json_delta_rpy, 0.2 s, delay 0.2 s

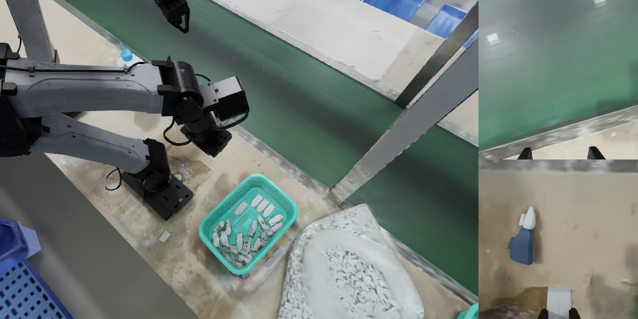R 147 -300 88, 19 2 -98, 0 -100 -1, 15. L 351 7 170, 23 -6 -97, -31 -95 -2, 41. Camera -54 -553 645, 34 29 -89, 65 -76 0

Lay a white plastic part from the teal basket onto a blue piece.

{"right": {"position": {"x": 3.4, "y": 8.9, "z": -1.7}, "rotation": {"roll": -0.1, "pitch": 0.2, "yaw": -0.6}, "grip": 0.00}, "left": {"grip": 0.45}}
